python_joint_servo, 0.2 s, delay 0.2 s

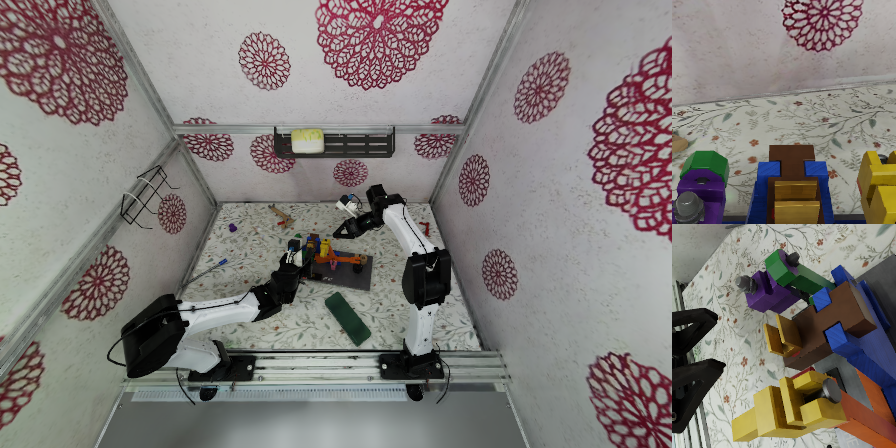R joints 13 112 106 -68 -58 -24, 372 -73 239, -5 85 -53, 69 -35 -63, 33. L joints -53 82 40 30 -42 -10, 325 47 210, 96 -20 -19, -21 -98 0, 38. Camera -118 -61 887, 64 -1 -77, -1 -100 0
right.servo_j([0.219, 1.963, 1.842, -1.188, -1.016, -0.417])
right.gripper.move(0.033)
left.servo_j([-0.929, 1.431, 0.691, 0.522, -0.727, -0.173])
left.gripper.move(0.038)

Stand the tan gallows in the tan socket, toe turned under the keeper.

left.servo_j([-0.685, 1.244, 0.891, -0.076, -0.426, -0.005])
